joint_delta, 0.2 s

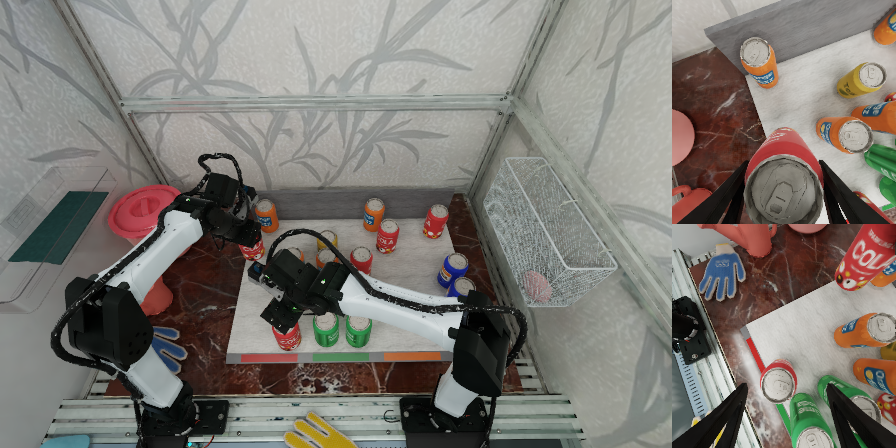R joints 63 94 79 -40 0 0, 201 76 195, 27 51 -82, 88 -47 0, 80. L joints -16 98 88 -51 1 4, 408 186 198, 46 -15 -88, -34 -94 -1, 65. Camera -130 -57 877, 64 0 -77, -1 -100 -1

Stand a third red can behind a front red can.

R442496495459497494501 L491450464506512521485
